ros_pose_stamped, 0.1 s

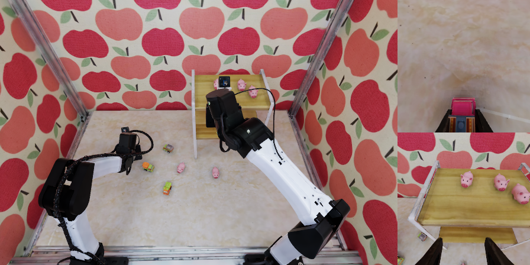R 400 -119 387, 90 0 -44, 1 -100 0, 52. L 468 265 48, 70 18 -69, 21 -98 -4, 28. Camera -110 -40 890, 63 -1 -78, -2 -100 0
right_pose: {position: {x: 0.3995, y: -0.1195, z: 0.3874}, orientation: {x: -0.849, y: -0.003, z: -0.528, w: 0.001}}
right_gripper: {position: 0.0521}
left_pose: {position: {x: 0.4681, y: 0.2650, z: 0.0478}, orientation: {x: -0.916, y: -0.091, z: -0.386, w: 0.060}}
left_gripper: {position: 0.0283}

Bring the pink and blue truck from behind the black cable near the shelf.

right_pose: {position: {x: 0.3927, y: -0.1250, z: 0.3866}, orientation: {x: -0.851, y: 0.005, z: -0.526, w: -0.006}}
right_gripper: {position: 0.0533}
left_pose: {position: {x: 0.4621, y: 0.2251, z: 0.0762}, orientation: {x: -0.903, y: 0.030, z: -0.429, w: -0.010}}
left_gripper: {position: 0.0235}
